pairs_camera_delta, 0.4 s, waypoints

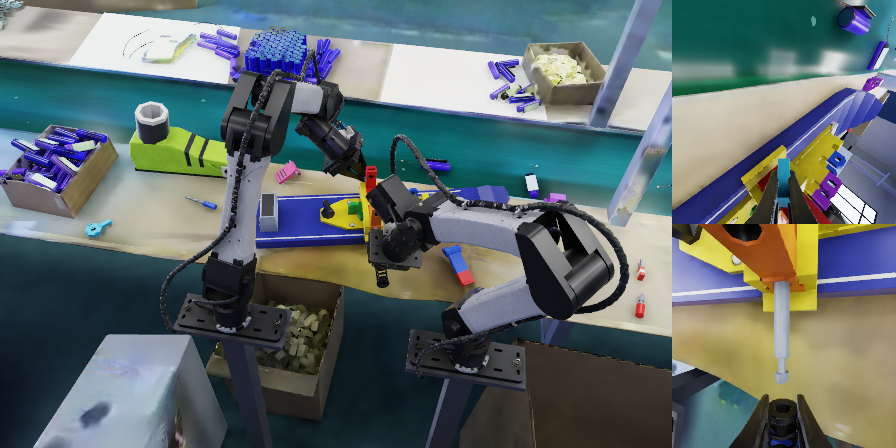R 88 75 1170, -25 35 90, 97 12 22, 23. L 69 -103 1327, 68 62 39, 72 -49 -48, 9. Camera 970, 0 -67 -74

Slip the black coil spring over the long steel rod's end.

R: position x=+0 y=-8 z=+0 rotation rx=+1.3 ry=+0.3 rz=+0.2 grip=-23 | L: rotation rx=-0.5 ry=+0.2 rz=+0.2 grip=-9
